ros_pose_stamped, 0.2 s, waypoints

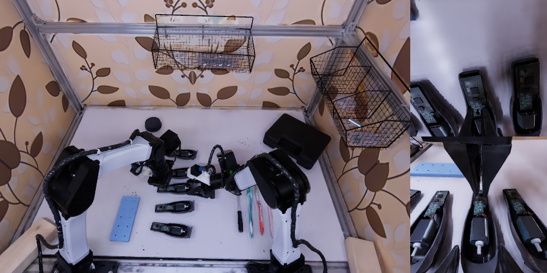R 292 -10 29, -1 91 -42, 100 0 -1, 41. L 295 80 47, -1 -8 -100, 98 -20 1, 5. Camera -146 -72 862, 64 1 -77, 1 -100 0
right_pose: {position: {x: 0.2919, y: -0.0098, z: 0.0288}, orientation: {x: -0.598, y: -0.593, z: -0.378, w: 0.385}}
right_gripper: {position: 0.0408}
left_pose: {position: {x: 0.2949, y: 0.0805, z: 0.0468}, orientation: {x: 0.774, y: 0.632, z: -0.029, w: 0.028}}
left_gripper: {position: 0.0052}

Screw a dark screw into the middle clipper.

right_pose: {position: {x: 0.2921, y: -0.0097, z: 0.0288}, orientation: {x: -0.598, y: -0.593, z: -0.378, w: 0.385}}
right_gripper: {position: 0.0357}
left_pose: {position: {x: 0.2952, y: 0.0729, z: 0.0480}, orientation: {x: 0.779, y: 0.625, z: -0.036, w: 0.040}}
left_gripper: {position: 0.0002}
